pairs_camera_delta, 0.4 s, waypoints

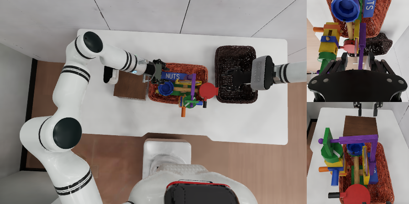R 290 -86 692, -50 0 87, 7 -100 4, 38. L 45 -106 664, 64 8 76, 7 -100 4, 38. Camera 955, -1 -8 -100

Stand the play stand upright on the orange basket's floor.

R: position x=+2 y=-1 z=+1 rotation rx=+0.1 ry=+0.3 rz=+0.2 grip=+1 | L: position x=-1 y=+1 z=+1 rotation rx=+0.1 ry=+0.2 rz=+0.0 grip=+1
